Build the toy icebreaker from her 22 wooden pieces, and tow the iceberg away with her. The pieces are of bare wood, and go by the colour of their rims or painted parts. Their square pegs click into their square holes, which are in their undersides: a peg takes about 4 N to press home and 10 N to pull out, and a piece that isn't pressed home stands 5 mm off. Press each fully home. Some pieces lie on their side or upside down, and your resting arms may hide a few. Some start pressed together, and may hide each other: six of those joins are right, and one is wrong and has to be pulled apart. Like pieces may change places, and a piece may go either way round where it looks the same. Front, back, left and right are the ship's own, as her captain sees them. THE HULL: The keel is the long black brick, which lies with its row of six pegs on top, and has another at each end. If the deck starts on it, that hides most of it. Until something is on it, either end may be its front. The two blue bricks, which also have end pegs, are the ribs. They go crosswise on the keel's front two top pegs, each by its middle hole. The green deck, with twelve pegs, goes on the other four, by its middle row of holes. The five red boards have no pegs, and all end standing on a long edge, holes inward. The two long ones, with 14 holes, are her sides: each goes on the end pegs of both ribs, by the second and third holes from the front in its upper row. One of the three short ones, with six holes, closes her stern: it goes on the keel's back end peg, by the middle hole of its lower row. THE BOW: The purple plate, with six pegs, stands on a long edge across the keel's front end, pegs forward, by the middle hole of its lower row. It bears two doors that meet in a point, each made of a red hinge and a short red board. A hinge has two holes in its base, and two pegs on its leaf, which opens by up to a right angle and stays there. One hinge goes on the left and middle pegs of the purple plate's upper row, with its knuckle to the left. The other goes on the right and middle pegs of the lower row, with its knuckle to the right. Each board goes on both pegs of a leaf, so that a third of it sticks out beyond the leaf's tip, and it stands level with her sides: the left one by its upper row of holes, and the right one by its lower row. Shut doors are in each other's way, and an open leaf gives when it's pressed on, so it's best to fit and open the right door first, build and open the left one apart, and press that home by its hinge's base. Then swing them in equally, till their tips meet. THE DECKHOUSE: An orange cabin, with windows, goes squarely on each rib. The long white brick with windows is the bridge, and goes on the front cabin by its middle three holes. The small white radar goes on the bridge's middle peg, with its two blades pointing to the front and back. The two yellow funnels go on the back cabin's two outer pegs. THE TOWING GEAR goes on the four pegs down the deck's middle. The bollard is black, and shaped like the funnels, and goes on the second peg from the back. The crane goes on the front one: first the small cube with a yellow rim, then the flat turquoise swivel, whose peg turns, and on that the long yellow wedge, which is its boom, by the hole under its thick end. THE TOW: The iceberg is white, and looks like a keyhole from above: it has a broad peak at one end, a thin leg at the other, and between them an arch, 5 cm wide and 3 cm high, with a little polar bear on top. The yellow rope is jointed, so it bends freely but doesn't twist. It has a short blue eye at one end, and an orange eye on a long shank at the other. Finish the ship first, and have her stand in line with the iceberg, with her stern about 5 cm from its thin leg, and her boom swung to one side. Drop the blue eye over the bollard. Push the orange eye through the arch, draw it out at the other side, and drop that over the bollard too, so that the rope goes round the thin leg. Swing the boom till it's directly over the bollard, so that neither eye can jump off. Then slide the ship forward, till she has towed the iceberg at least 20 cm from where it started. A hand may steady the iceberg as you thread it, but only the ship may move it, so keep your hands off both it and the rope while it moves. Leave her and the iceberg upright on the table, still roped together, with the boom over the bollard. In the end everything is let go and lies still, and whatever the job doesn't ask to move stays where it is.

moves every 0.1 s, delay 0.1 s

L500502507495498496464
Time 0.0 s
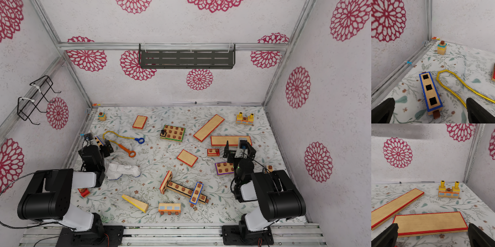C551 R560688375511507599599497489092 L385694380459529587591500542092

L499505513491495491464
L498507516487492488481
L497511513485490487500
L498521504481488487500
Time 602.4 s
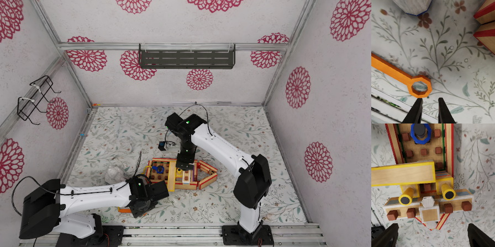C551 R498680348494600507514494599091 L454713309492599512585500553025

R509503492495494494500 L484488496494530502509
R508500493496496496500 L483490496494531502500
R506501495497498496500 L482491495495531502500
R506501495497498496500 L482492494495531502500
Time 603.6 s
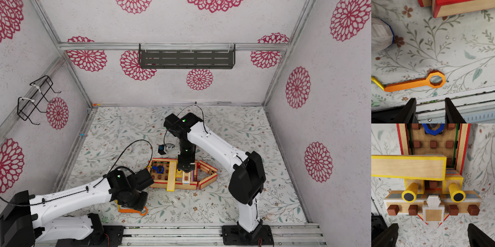C551 R500681346500600501505499600091 L448706309505600504597496476038

L487500494500531498500
L488500494500531498500
L490502494501531497500
L491503495501531497500
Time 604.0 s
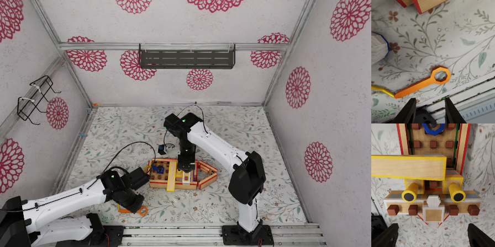C551 R500681346500600501505499600091 L446707308509600502587494451038

L492504495502531496500
L494504496503531495500
L495504496503531494500
L497504497504531494500
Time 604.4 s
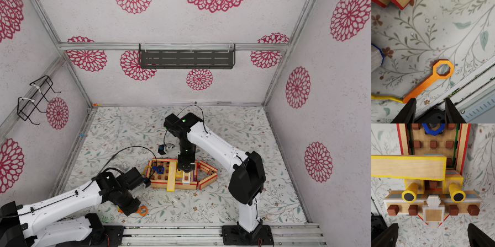C551 R500681346500600501505499600091 L443708307512599499568491427038

L497504498505531494500
L498504497505531494500
L498504498506531493500
L499504498506531493500
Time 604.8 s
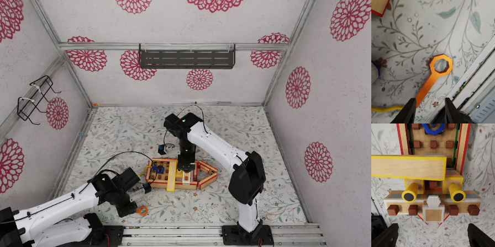C551 R500681346500600501505499600091 L442710306516599499549491413038

L499504498507531493500
L500504497507531493500
L500503498508531493500
L500504498508530493500
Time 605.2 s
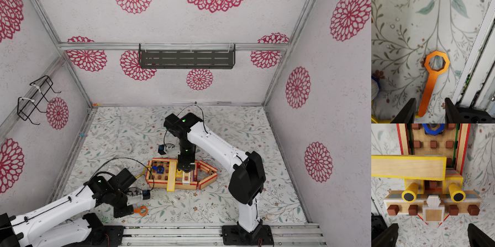C551 R500681346500600501505499600091 L441712306520598499524494403038

L501502498506523494500
L502500498504515495500
L503499498502509496500
L503499498502505497500
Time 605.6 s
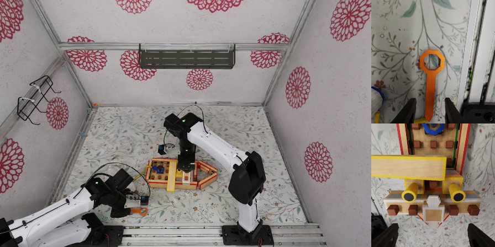C551 R500681346500600501505499600091 L441713306524597499504498400038

L502499498501504497500
L501499497501503498500
L501499497500502498500
L501500498
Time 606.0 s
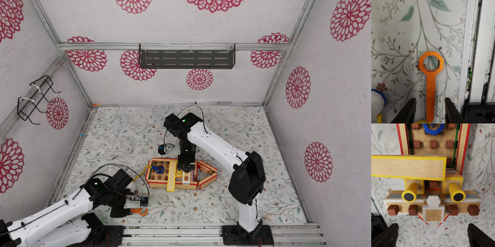C551 R500681346500600501505499600091 L441712306525597500502500400038

hold
hold
hold
hold
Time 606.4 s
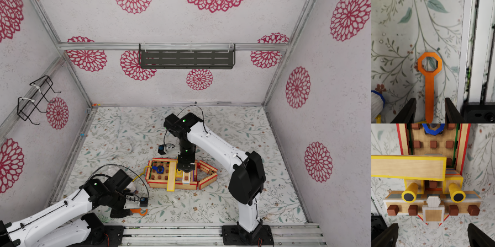C551 R500681346500600501505499600091 L441712305526597499501499400038

R500506500
R500511501
R500513501
R499509502
R498507502
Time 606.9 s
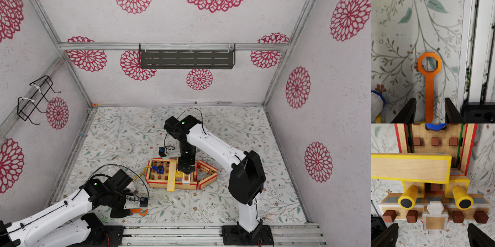C551 R500686345501600499505501600091 L441712305526597499501499400038

R498505502
R498504502
R498503502
R498501502
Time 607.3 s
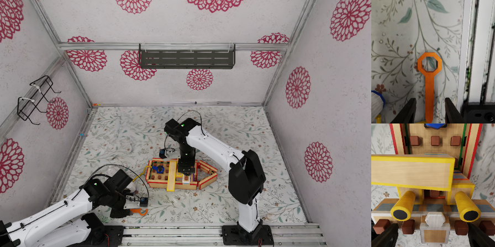C551 R500689346502600499505501600091 L441712305526597499501499400038

hold
R499499501
R499499501
hold
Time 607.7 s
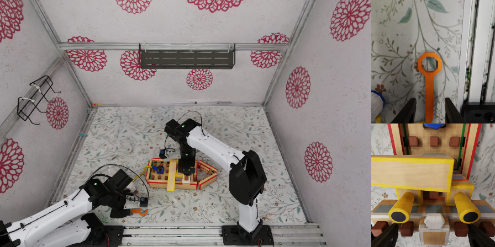C551 R500689346501600500505500600091 L441712305526597499501499400038

hold
hold
hold
hold
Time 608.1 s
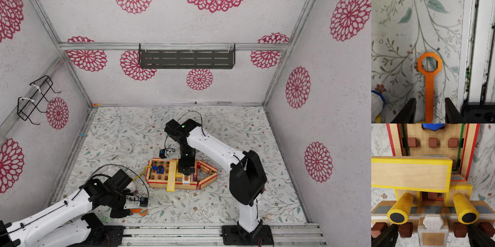C551 R500689346500600501505499600091 L441712305526597499501499400038

hold
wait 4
R500499499500500499460
R500499499500500499460
R501499500500500499460
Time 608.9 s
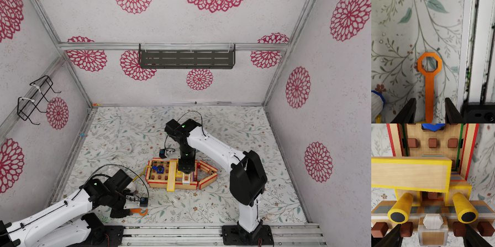C551 R500689346500600501505499600077 L441712305526597499501499400038

R501499500500501499460
R501499500500500500460
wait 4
R500495500
R500491499
R500491495
R499491490
R498492482499500499490
R498492474
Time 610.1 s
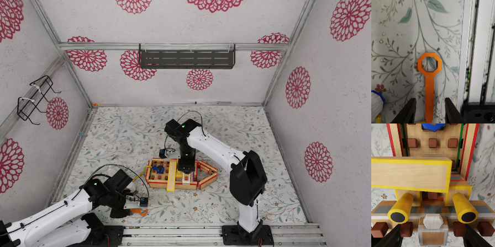C551 R500689346501600502505498600077 L441713305526597499501499400038

R497492468
R497493465
R497493472497497501490
R497494474497496501490
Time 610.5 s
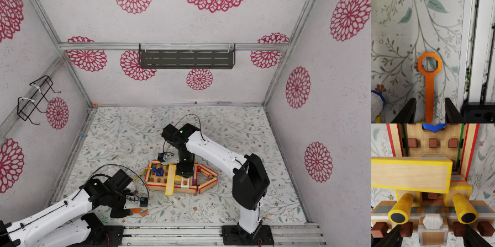C551 R499689340502600503508497600077 L441713305526597499501499400038

R497494476497496501490
R497494475497496501490
R497494476497495501490
R498494477497495501490
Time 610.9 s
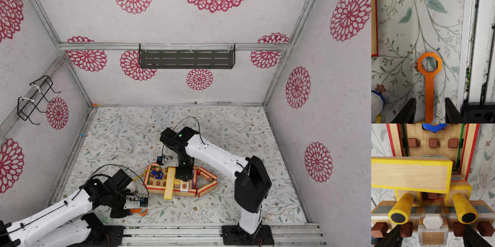C551 R498689337502600503509497600077 L441713305526597499501499400038

R498494477497495502490
R498494478497495502490
R499494483498496501490
R499493489499496501490
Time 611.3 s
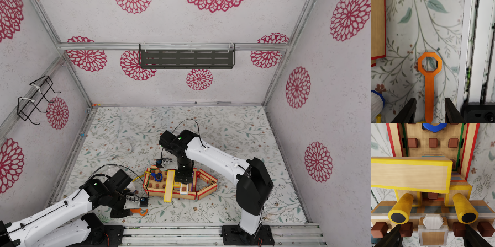C551 R498689334502600503509497600077 L441713305526597499501499400038

R499494491499496501490
R499494491499496501490
R499494491499496501490
R499493491499496501490
R499494491499496501490
R500494491499496501490
R500494492499497501490
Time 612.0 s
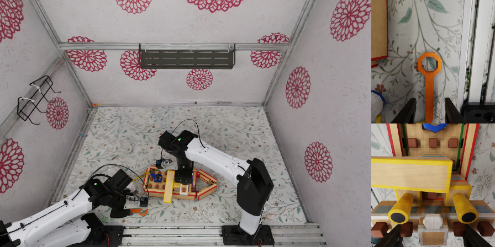C551 R498688334502600503508497600077 L441713305526597499501499400038

R501495495
R501496498
R499497502
R498497503
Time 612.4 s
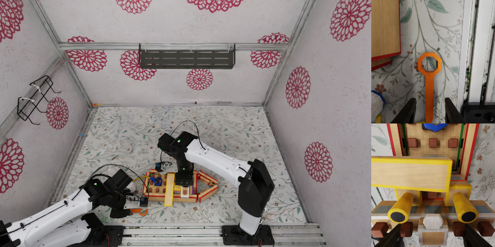C551 R498688331503600501504499600077 L441713305526597499501499400038

R497498504501501503490
R497498504501501503490
R497498504501501503490
R496498503501501503490
R496498502
R496499503
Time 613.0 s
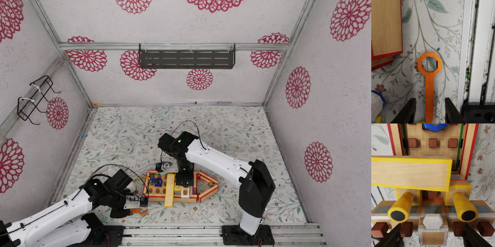C551 R498687331502600501504499600077 L441713305526597499501499400038

R496500503
R496500503
R496500503
R500501501
R503503500501500502490
R506504499501500503490
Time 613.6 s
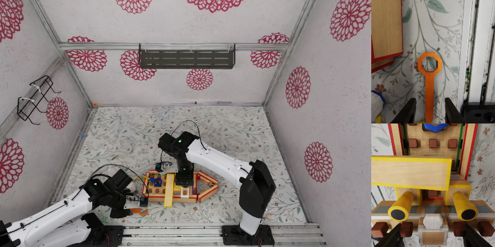C551 R498687330501600501504499600077 L441713305526597499501499400038

R504502500
R503502501
R501503502
R501505502
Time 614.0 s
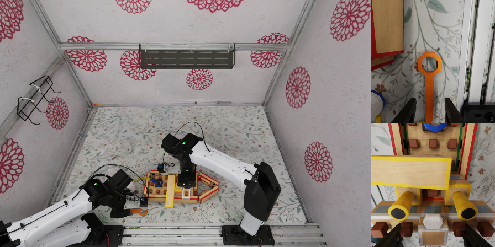C551 R500688330499600501504499600077 L441713305526597499501499400038

R500504502
R500503502
R499502502
R499502502
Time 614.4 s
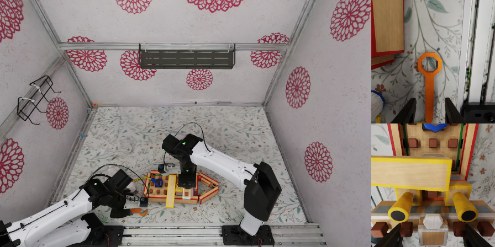C551 R500689330499600501504499600077 L441713305526597499501499400038

R499501502
R499501502
R499501502
R499501502
R499501502
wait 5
R500501501500500499516 L502506501
R500501501500500499516 L504512501500501500500
R500501501500500499514 L505515501
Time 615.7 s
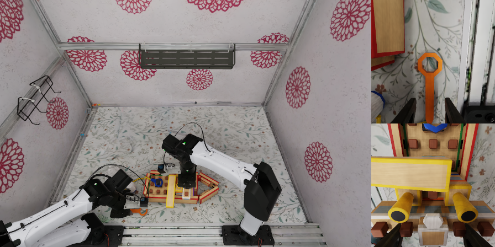C551 R499689331497600502504498600084 L441713305526596500501499400038

R505505497498500496500 L506514502
R508510495496500494500 L506507503
R508511495496500494500 L506505504
R508511495496500494500 L505506503
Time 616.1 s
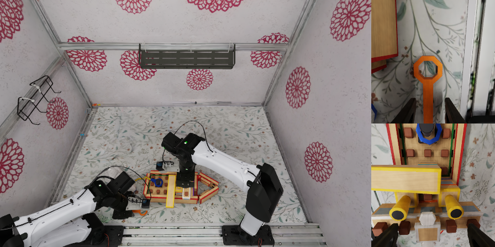C551 R497687332493600505504495600091 L442717305526596499500499400038

R508510496496500494500 L503509502
R506509496497500495500 L503510501
R505506498498500497500 L503509502
R504503499 L503506503
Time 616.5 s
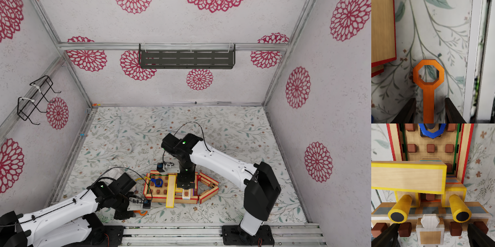C551 R499689330497600502504498600091 L443720305526596499500499400038

R502501500 L503503503
L502501502
hold
hold
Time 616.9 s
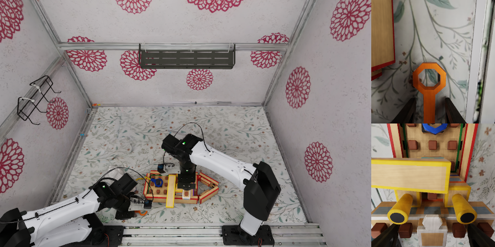C551 R499689330498600501504499600091 L444721306527596499501499400038

L500501500500500501462
L499501500500501501462
L499501500500501501484
L499500500500500500488
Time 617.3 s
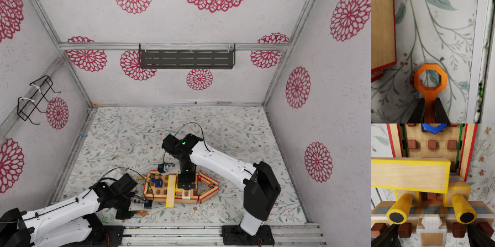C551 R499689330498600501504499600091 L444721306527596500501499400013

L499500500500500500488
L499500500500500500488
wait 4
R500489500 L502492500500501498490
R500479500 L505483501500502495490
R500469500 L509471502500503491490
R500462500501500502500 L514458505500504486490
R515472505501506503500 L518456505500504485490
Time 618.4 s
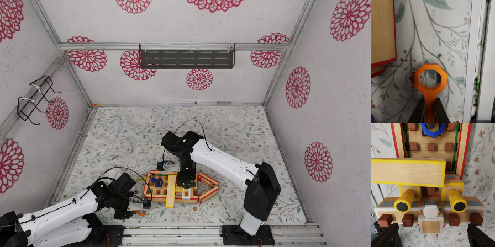C551 R499684331497600502504498600091 L443718306528596499500499400014

R530482510499512504500 L517461503500503486490
R532489510499513504500 L513472498498503489490
R533490508500515507500 L511473499498502489490
R532492506500515509500 L512470501499501489490
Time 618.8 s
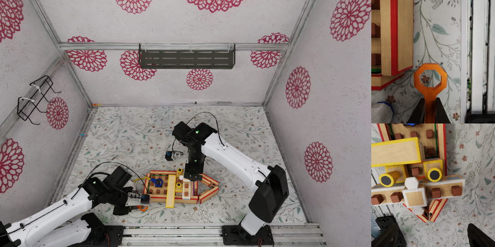C551 R508679336494600504516497599091 L446709307538593499498500400014

R524494504500512508500 L513471502500501489490
R525492508502515510500 L517468507500498488490
R525494509503516511500 L518465511500495488490
R519495505503513510500 L517469511500495489490
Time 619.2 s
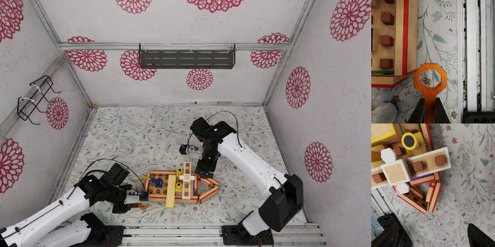C551 R521678338489599506534498594091 L449703309544590500500500400014

R522494506504515510500 L519473515500490490490
R524494506505516511500 L519479518499486492490
R530497504506519512500 L522479524500481492490
R535496504507522512500 L524478531502478493490
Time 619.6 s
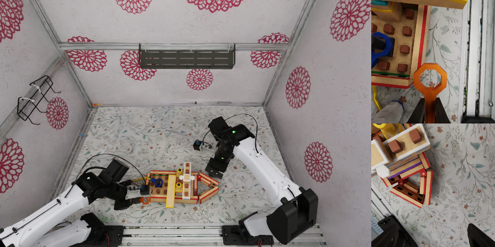C551 R530678339485598511548498587091 L451699311547588502509498400014

R518495503506514510500 L525475535504476494490
R503495504504507508500 L525472538504474495490
R492496505503501506500 L524469540505474496490
R491498504502500505500 L523470538504475496490
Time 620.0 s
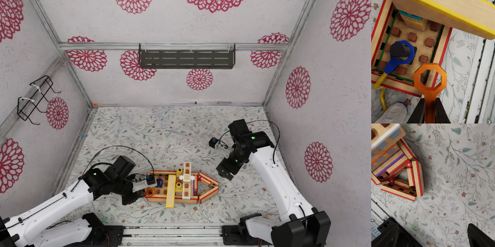C551 R539677338481597518562498579091 L457696319544589512531497405014

R493498504502501504500 L520473534504478497490
R493497504502501503500 L514484525503484498490
R495497503501501503500 L511491518503490499490
R496498501 L508496513502493499490
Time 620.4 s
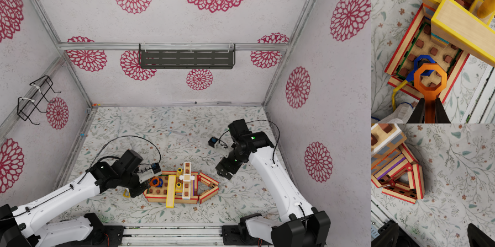C551 R538677339479596519562499578091 L459694325539590518546498411014

R497498501 L509496511503496499490
R498499500 L509495511503497498490
L510496510503498498490
L509497510503498498490
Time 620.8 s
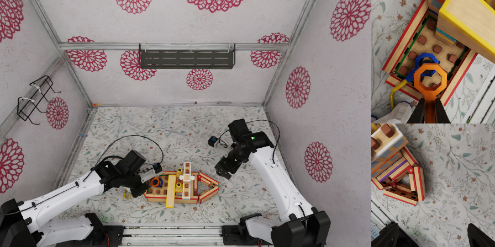C551 R538677339477596519563500578091 L459697325535592517548498412014

L509496509503498498490
L509494509504499497490
L508493509504499497490
L508493508504499497490
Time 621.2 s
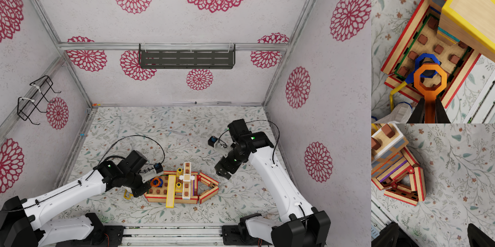C551 R537677339477596519563500578091 L459698326534592517549498413014

L508493508503499497490
L508493508503499497490
L507493507503499497490
L506493506503499498490
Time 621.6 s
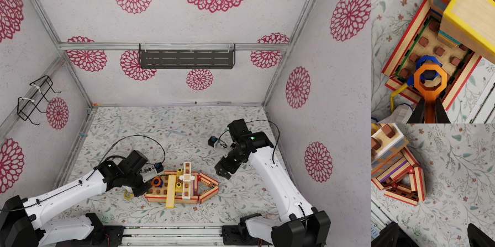C551 R537677339477596519563500578091 L460698327534592518549499413014

L505493504502499498490
L504494503
L502496502
hold
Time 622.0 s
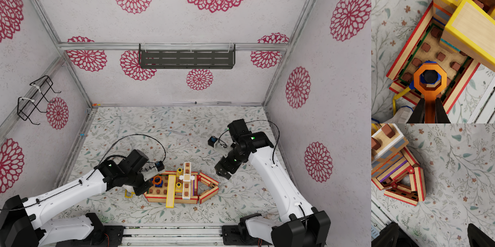C551 R537677339477596519563500578091 L462696328536591520550500413014

hold
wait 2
L499500499499500502490
L499501499499500503490
L499502498499500503490
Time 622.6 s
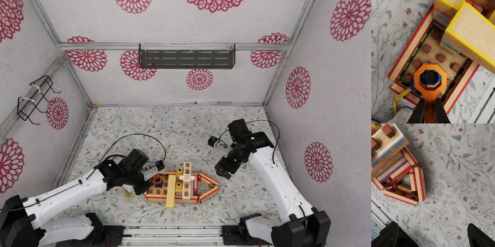C551 R537677339477596519563500578091 L462696329536591521550500413014

L498504497498500503490
L497504497498500503490
L496504497498500503490
L497506497498500504490
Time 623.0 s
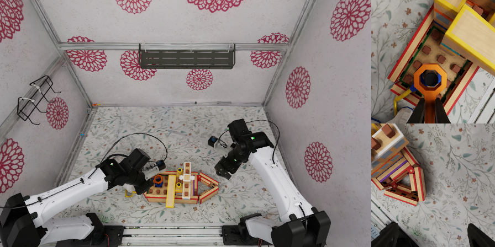C551 R537677339477596519563500578091 L462696329535592520550500413014

L496507497497500505490
L497509497497500505490
L497509498497500505490
L497506498498500504490
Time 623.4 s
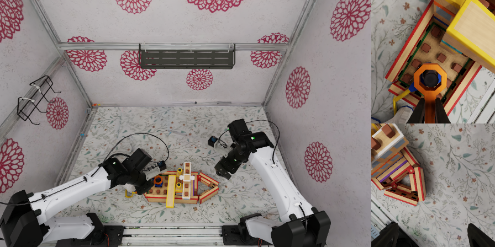C551 R537677339477596519563500578091 L462697328532593518550500413014

L497506498498500504490
L497506498498500503490
L497506498
L497506498
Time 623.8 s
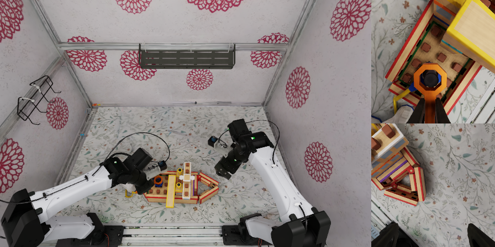C551 R537677339477596519563499578091 L462697328531594518550500413014

L497506498
L497506497
L498506497
L498506497
L498506497
L498506497
L498506497
L498506497
L495501497
L493497496
L493497496
L495496497
L498496499
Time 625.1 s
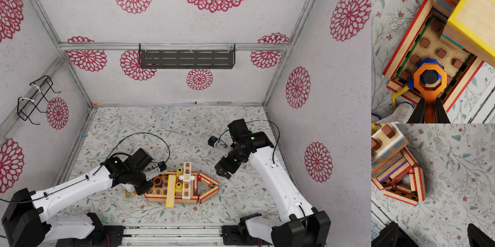C551 R537677339477596519563499578091 L461698327528595516550500413014

L499498499
L499501499
L499503500
L498504500
L499503500
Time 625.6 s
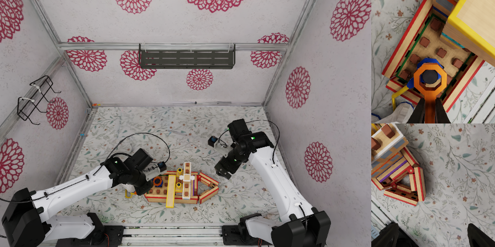C551 R537677339477596519563499578091 L461699327528595516550500413014

hold
hold
hold
hold
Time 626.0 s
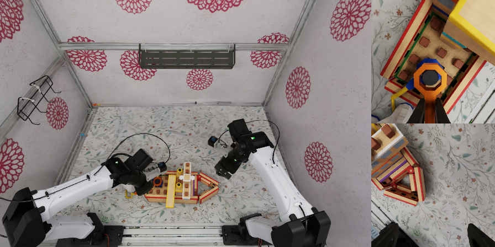C551 R537677339477596519563499578091 L461699327528595516550500413014

hold
L499498499
L499497499
L499497499
